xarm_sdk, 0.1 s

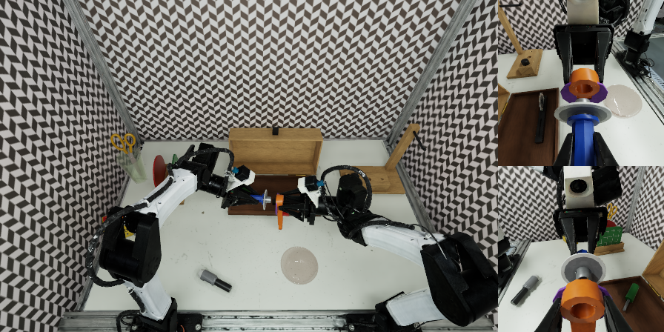R 286 -33 216, 18 98 -10, 98 -18 0, 38. L 303 51 212, -14 -92 -37, -99 16 -3, 21. Camera -119 57 879, 63 1 -77, 0 -100 -2
right.set_servo_cartesian([286.4, -33.0, 216.5, 178.6, -84.2, 81.2])
right.set_gripper_position(337)
left.set_servo_cartesian([302.9, 50.8, 211.9, -175.6, -68.3, -103.4])
left.set_gripper_position(186)

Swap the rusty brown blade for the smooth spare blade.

right.set_servo_cartesian([288.1, -26.9, 216.5, 178.7, -84.2, 80.8])
right.set_gripper_position(0)
left.set_servo_cartesian([300.9, 51.6, 212.6, -175.1, -68.2, -103.9])
left.set_gripper_position(0)
